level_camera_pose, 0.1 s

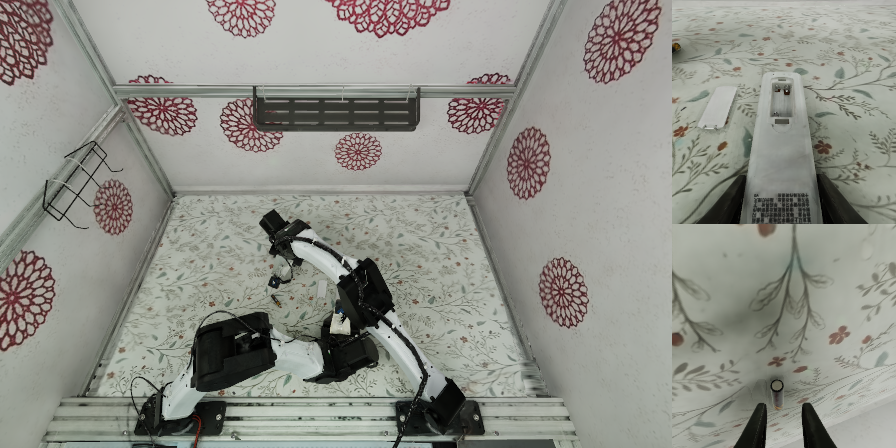R -153 854 573, -16 91 39, -92 -28 28, 26. L 17 872 375, 8 43 90, 100 -1 -8, 49. Camera 887, 0 77 64, 100 0 0
R462713393484591539408472528026 L504718344508543590600499492049

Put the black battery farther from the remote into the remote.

R461714393484591538408472528026 L504718344508543590600499492006
